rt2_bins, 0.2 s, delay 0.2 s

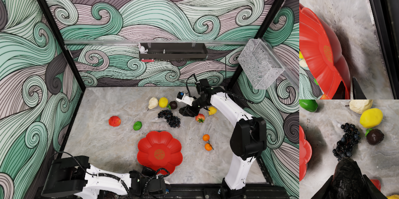R 413 -153 145, 21 42 -88, 89 -46 0, 51. L 106 50 38, 57 -27 -77, -70 32 -63, 14. Camera -119 59 883, 64 0 -76, 0 -100 0

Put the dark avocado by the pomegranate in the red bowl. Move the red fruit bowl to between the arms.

0 116 138 125 128 128 128 225 125 129 132 129 128 128 157
